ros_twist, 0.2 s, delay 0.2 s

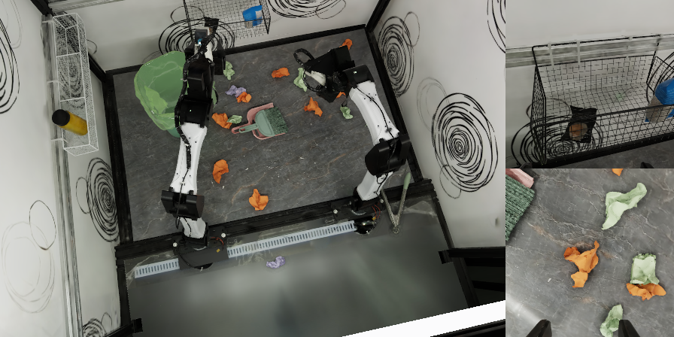R 413 -238 207, 35 13 -93, 65 -74 14, 43. L 519 131 437, 95 -24 -21, -25 -97 -1, 66. Camera -103 135 1350, 24 -6 -97, -21 -98 1

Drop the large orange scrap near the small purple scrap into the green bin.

right_twist: {linear: {x: 0.000, y: 0.000, z: 0.000}, angular: {x: 0.00, y: 0.00, z: 0.00}}
right_gripper: {position: 0.044}
left_twist: {linear: {x: -0.197, y: -0.027, z: -0.192}, angular: {x: 0.37, y: 0.81, z: -0.29}}
left_gripper: {position: 0.066}
